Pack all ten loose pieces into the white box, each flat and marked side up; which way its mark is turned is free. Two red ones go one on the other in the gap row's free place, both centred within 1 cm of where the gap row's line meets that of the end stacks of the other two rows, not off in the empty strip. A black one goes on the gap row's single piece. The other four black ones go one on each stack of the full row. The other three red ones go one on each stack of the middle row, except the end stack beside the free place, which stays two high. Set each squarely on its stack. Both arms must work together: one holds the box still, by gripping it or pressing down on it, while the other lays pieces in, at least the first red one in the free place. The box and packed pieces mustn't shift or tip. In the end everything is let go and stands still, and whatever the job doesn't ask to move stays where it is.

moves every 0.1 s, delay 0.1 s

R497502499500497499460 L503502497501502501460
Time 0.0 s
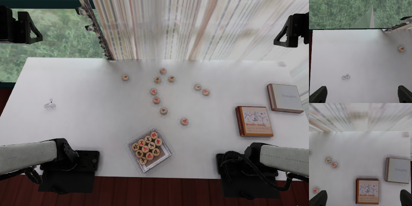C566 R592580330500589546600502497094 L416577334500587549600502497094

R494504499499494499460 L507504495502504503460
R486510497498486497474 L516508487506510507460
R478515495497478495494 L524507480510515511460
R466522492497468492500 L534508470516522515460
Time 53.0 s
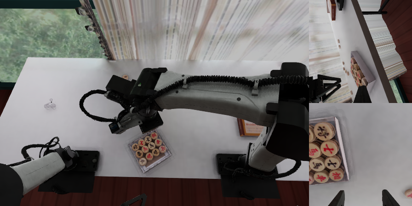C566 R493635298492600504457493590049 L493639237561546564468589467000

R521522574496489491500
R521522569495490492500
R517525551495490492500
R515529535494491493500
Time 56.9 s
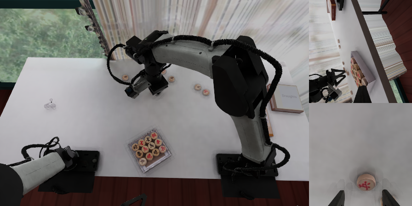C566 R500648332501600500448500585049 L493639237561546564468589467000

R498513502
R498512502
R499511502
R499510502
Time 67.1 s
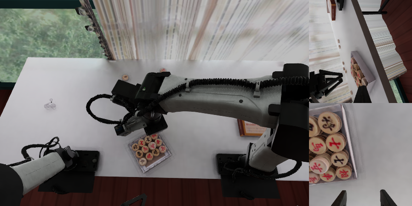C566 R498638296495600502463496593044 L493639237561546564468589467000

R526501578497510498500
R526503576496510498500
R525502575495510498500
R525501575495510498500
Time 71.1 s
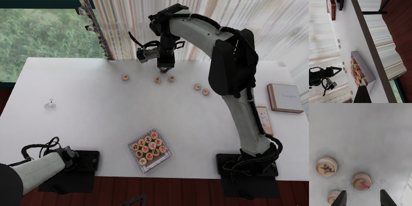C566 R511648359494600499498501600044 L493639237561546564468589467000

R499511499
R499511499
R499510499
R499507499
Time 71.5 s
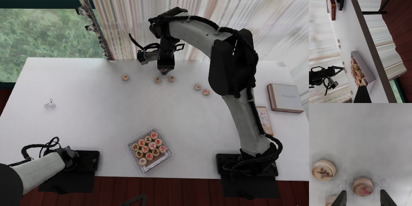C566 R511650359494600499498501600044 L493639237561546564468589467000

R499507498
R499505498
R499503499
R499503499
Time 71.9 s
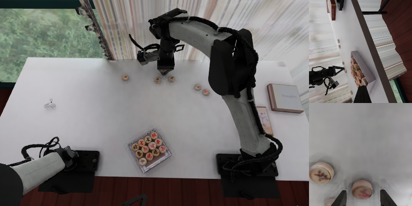C566 R511651359494600499498500600044 L493639237561546564468589467000

R499503498
R499503499
R499503499
R500503499
R501503499
R501503500
R502503500
R502503500
R502503500
R502503500
R502502500
R501502500
R501502499
R501502500
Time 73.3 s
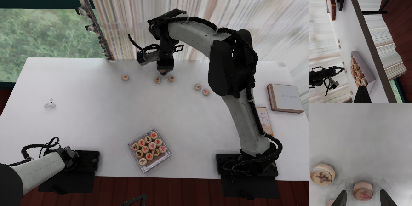C566 R510651359494600499498501600044 L493639237561546564468589467000

hold
hold
hold
R500500500499500500474
R500500500499500500474
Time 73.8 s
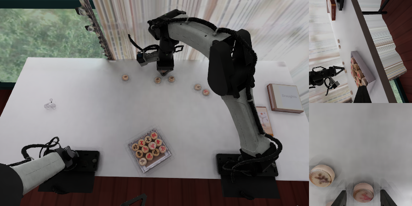C566 R510652359494600499498501600038 L493639237561546564468589467000

R500499501500500500486
R499498502500500500494
R499498502500500500494
R500498501500500500494
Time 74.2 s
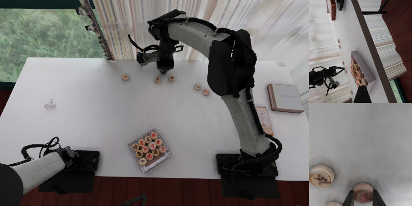C566 R510652359494600499498501600024 L493639237561546564468589467000

R501494498499500500504
R501490497
R498476488499498500500
R496464478499497500500
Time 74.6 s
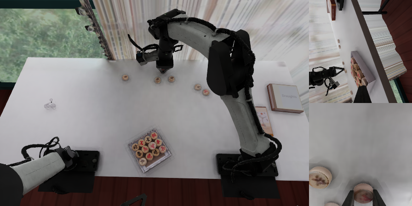C566 R510651360494600500498500600024 L493639237561546564468589467000

R490456455499493500500
R483446437501490500500
R478446422502487502500
R475453420504486504500
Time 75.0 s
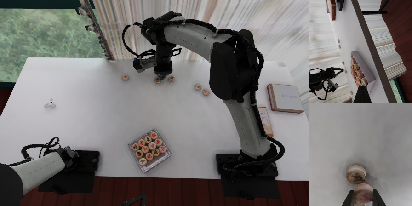C566 R507647346498600495491505599024 L493639237561546564468589467000

R477468420504486504500
R477480425505487505500
R477485427505488505500
R476484428505488506500
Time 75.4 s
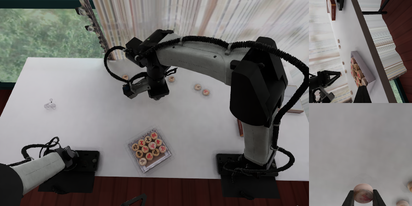C566 R502641317501600494473506596024 L493639237561546564468589467000

R476482428505489508500
R477482427505489508500
R480483429504490508500
R481484432504491507500
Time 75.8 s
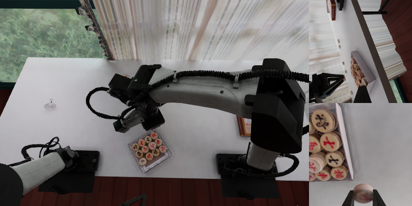C566 R496640291501600494457505590024 L493639237561546564468589467000

R486489448503494507500
R490493462503496507500
R495497482502500507500
R496499494502501507500
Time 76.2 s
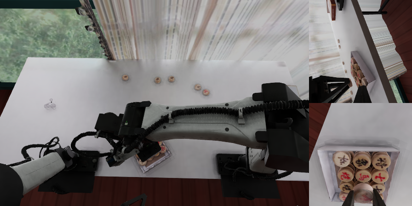C566 R493641272501600495447505585024 L493639237561546564468589467000

R496497501502502507500
R496495502502501507500
R496493502502501506500
R497491501502500506500
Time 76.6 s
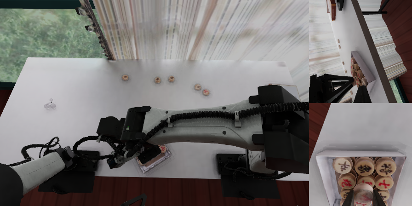C566 R492644271500600496448504586024 L493639237561546564468589467000

R498491501501500505500
R499491501501500505500
R499491501501500505500
R499490501501500505500
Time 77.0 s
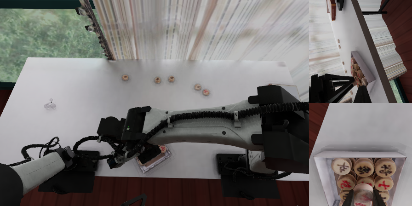C566 R492644271499600496449503586024 L493639237561546564468589467000

R497489501501500505500
R498492501501500503500
R499498500
R501502500
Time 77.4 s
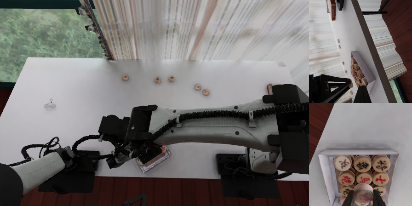C566 R492641272495600497448500586024 L493639237561546564468589467000

R501502500
R501502500
R501502500
R501502500
R501502500
R501502500
R501502500
R501502500
R501502500
R501502500
R501502499
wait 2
R500505500
R499509501
R499511501
R497512501
R497511501
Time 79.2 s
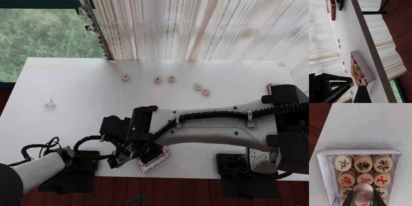C566 R492642272495600497448500586024 L493639237561546564468589467000

R497510501
R498508501
R498507501
R499506501
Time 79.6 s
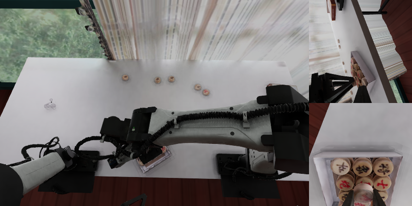C566 R492644272495600497448500586024 L493639237561546564468589467000

R499505501
R499505501
R499505500
R499504500
R499502500
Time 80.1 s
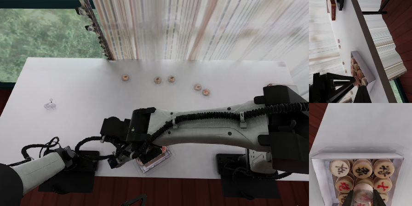C566 R492645272495600497448500586024 L493639237561546564468589467000

hold
hold
hold
R500500500500500501514
R500500500500500501510
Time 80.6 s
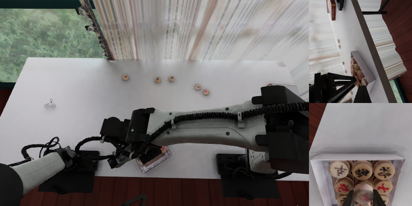C566 R492645272496600497448500586026 L493639237561546564468589467000

R500500500500500501506
hold
hold
hold
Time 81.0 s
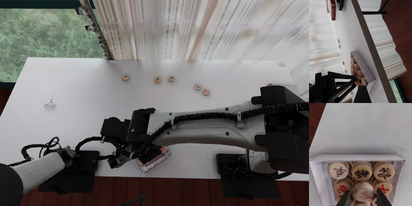C566 R492646272495600497448500586034 L493639237561546564468589467000

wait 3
R500494500
R500490500
R501481501
R501472503500501501500
R512470512500505501513
R523470522500509501513
R544475538500517500507
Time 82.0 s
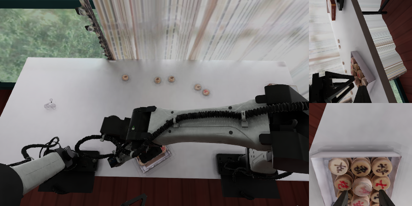C566 R492643274494600497450499587043 L493639237561546564468589467000

R562485546500522497500
R574492551499524495500
R575494552499525495500
R574494552499524496500
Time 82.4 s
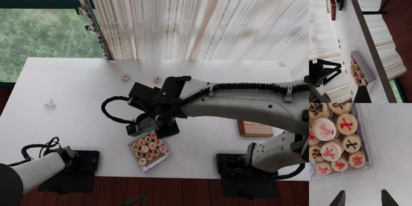C566 R509639291493600499475499597047 L493639237561546564468589467000

R574493552499523496500
R573494550499521495500
R573494549499521495500
R570496545498519495500
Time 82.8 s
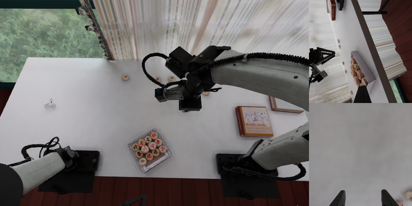C566 R531639313495600501508499600047 L493639237561546564468589467000

R566498544498518496500
R551504536497512496500
R537510529497508497500
R520515515497502498500
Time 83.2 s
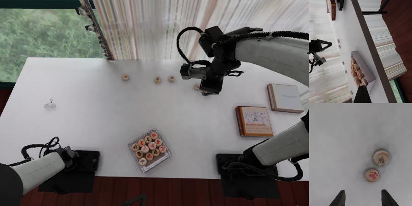C566 R552640328499600502532499595047 L493639237561546564468589467000

R507516510
R500512508
R499511505
R500509502
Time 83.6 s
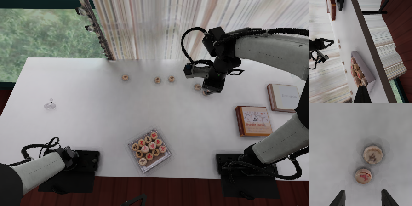C566 R555644331500600501534500594047 L493639237561546564468589467000

R501507500
R501506499
R501505498
R501505498
R501505498
R501504498
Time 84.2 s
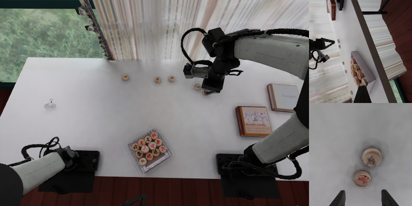C566 R555645331500600501533500594047 L493639237561546564468589467000

R501503499
hold
hold
hold
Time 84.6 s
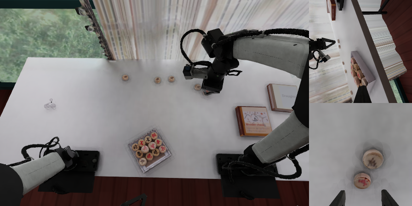C566 R555646331500600500532500595047 L493639237561546564468589467000

hold
R501505499
R502511499499501499500
R502514498
R501514499
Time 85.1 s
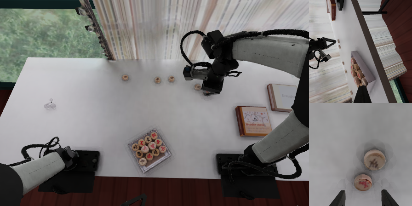C566 R555648331500600499532501595047 L493639237561546564468589467000

R501510500
R501507502501501500500
R500503503
R500502502
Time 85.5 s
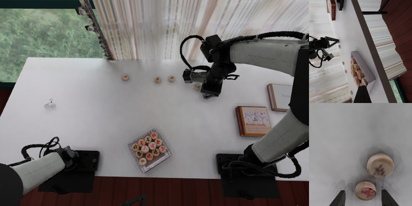C566 R556651330501600498532502595047 L493639237561546564468589467000

R500500501
hold
hold
R500500500500501500471
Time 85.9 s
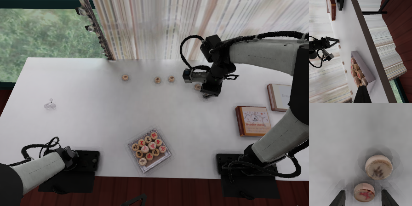C566 R555652331500600498532501595047 L493639237561546564468589467000

R500500500500501500471
R500500500500501500485
R500500500500501500495
R500500500500501500495
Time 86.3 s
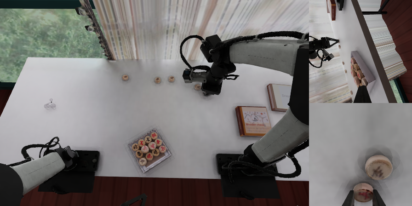C566 R555652331500600498532501595024 L493639237561546564468589467000

R500500500500501500494
R500495500500501500504
R499491500
R489477496500498500500
R478464492500495500500
R456454483500488500500
R438448475501483501500
R426456463501480501500
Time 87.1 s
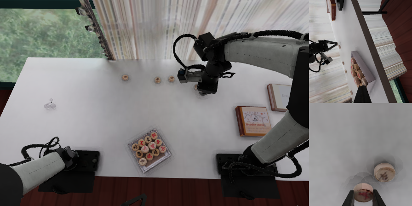C566 R547647328501600498524501597024 L493639237561546564468589467000

R424466456500480500500
R426476451499480500500
R427482451499481500500
R430489448499481499500
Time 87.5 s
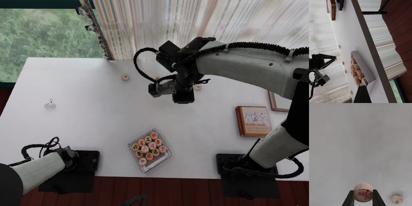C566 R521638315500600501497499600024 L493639237561546564468589467000

R432494444498481498500
R438494437498480498500
R442493434499480499500
R454492431499481499500
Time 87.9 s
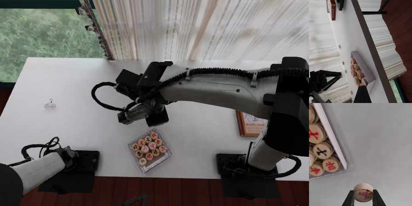C566 R498638295499600501471499596024 L493639237561546564468589467000

R463493430499482498500
R478497442499486498500
R488501454500490498500
R497505474500496498500
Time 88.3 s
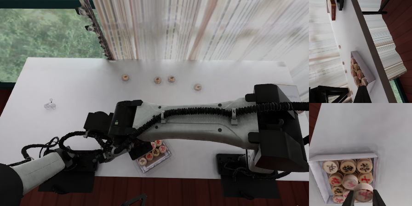C566 R486638273498600501451498587024 L493639237561546564468589467000

R500509487
R501511495
R501511497
R499507498
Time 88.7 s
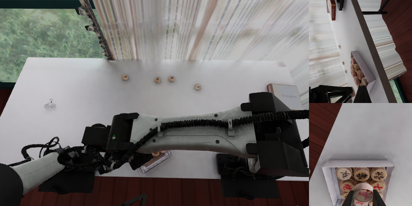C566 R487641269501600500449500586024 L493639237561546564468589467000

R497503498
R497501498
R498501498
R498501498
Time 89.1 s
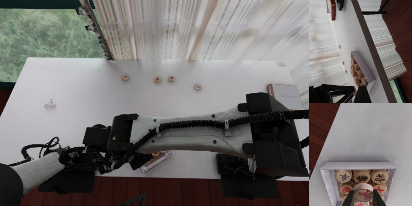C566 R487642269501600500449500586024 L493639237561546564468589467000

R499501498
R499500498
R499500498
hold
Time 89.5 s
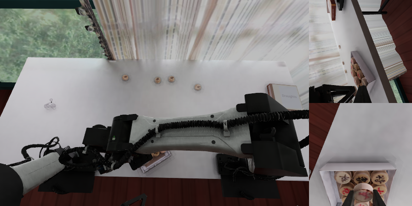C566 R487642269501600500450500586024 L493639237561546564468589467000

hold
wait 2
R500503500
R500507500
R500509500
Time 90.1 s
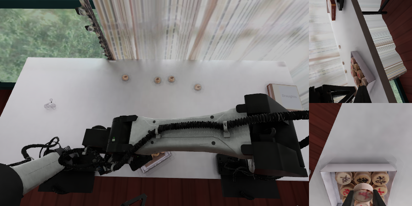C566 R486642268500600501449500586024 L493639237561546564468589467000

R501511500
R501509500
R501507500
R501504500
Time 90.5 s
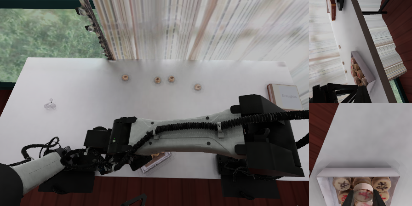C566 R486645268501600500449500586024 L493639237561546564468589467000

R501502500
R501502500
R502502500
R502502500
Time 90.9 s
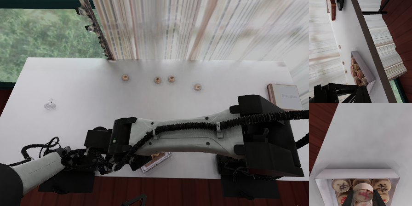C566 R486645268500600501449500586024 L493639237561546564468589467000

hold
hold
hold
hold
R500500500500499500514
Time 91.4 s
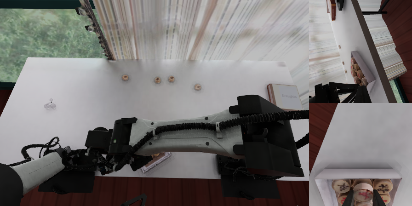C566 R486646268501600500449500586024 L493639237561546564468589467000

R500500500500499500510
R500500500500499500506
hold
hold
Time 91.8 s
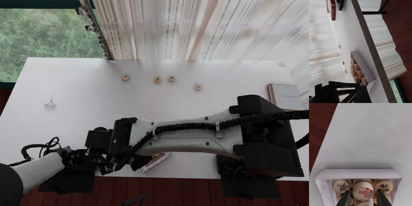C566 R486646268501600501449500586034 L493639237561546564468589467000

hold
R500496500
R500491500
R499482502
R498473504500500501500
R495471518499504504515
R495473533499507506515
R493479557498513509508
R489480575498517513500
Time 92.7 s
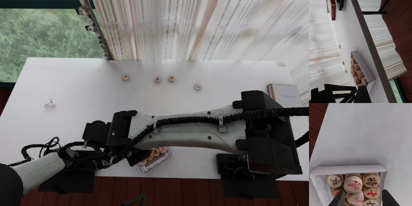C566 R485643274498600501453498588049 L493639237561546564468589467000

R482481585497519517500
R476485587497519520500
R471490586497518521500
R470492586497517522500
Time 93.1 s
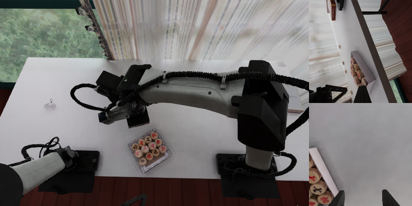C566 R483640302487599501477496597049 L493639237561546564468589467000

R469490587498517523500
R469488589498518523500
R470488584499518523500
R471490579498518522500
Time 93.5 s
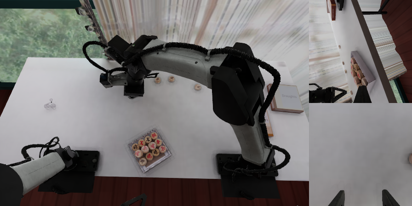C566 R476641330472596504498496600049 L493639237561546564468589467000

R477496558498514518500
R479500544498511515500
R485504523498507511500
R485504514499504510500
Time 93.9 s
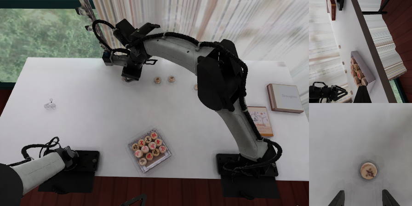C566 R472645348462592507514498599049 L493639237561546564468589467000

R487500508500502509500
R489499507500501508500
R492500505500501506500
R492498505500501506500
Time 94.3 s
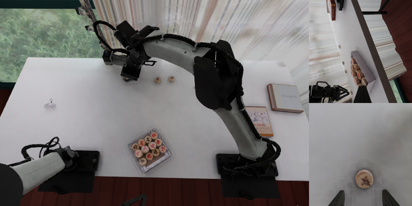C566 R470647350459591508515498599049 L493639237561546564468589467000

R493498504499501505500
R494497504499501505500
R494496504499501505500
R494497504499501505500
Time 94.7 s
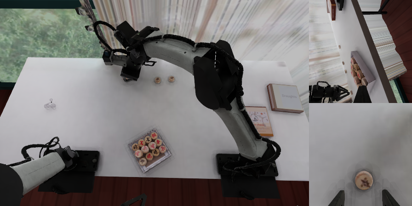C566 R470647350459591508515498599049 L493639237561546564468589467000

R494497503499501505500
R495498502500501503500
R497498502
hold
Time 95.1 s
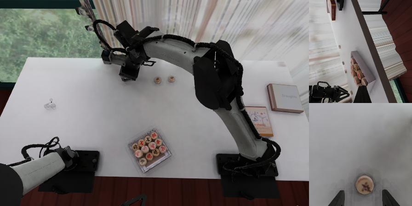C566 R468647350455589507516500599049 L493639237561546564468589467000

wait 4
R499503502
R498508502
R497510502
R497511502
